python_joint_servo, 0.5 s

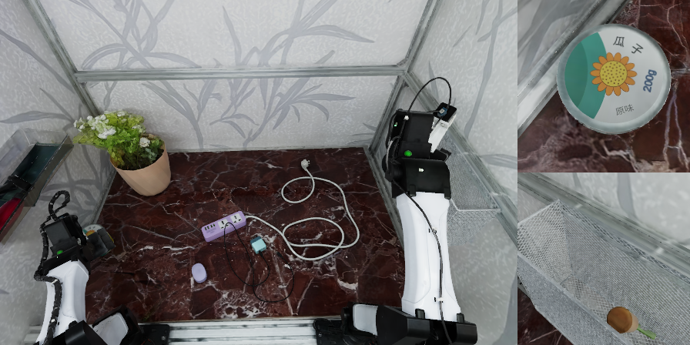R joints -6 73 97 -56 39 19, 301 -451 433, 58 -71 -40, -77 -64 3, 54. L joints 33 54 33 -29 -3 -4, 224 459 129, 51 39 -76, 60 -80 -1, 91. Camera -151 -55 896, 65 0 -76, -2 -100 -1
right.servo_j([-0.111, 1.272, 1.689, -0.974, 0.686, 0.330])
right.gripper.move(0.054)
left.servo_j([0.573, 0.949, 0.580, -0.509, -0.060, -0.062])
left.gripper.move(0.091)

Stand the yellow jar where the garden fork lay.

right.servo_j([-0.103, 1.264, 1.688, -0.974, 0.690, 0.331])
right.gripper.move(0.055)
left.servo_j([0.571, 0.963, 0.589, -0.526, -0.034, -0.030])
left.gripper.move(0.092)
